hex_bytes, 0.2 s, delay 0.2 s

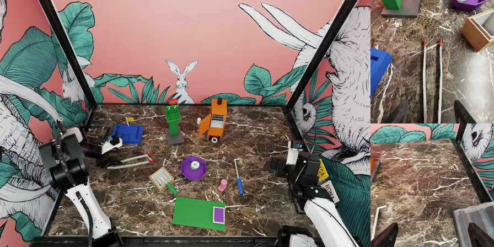R 412 738 423, 13 58 81, 99 0 -15, 91. L -288 817 481, 71 68 17, 26 -3 -97, 59. Camera 887, 1 77 64, 100 -2 0

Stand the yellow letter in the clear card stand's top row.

done
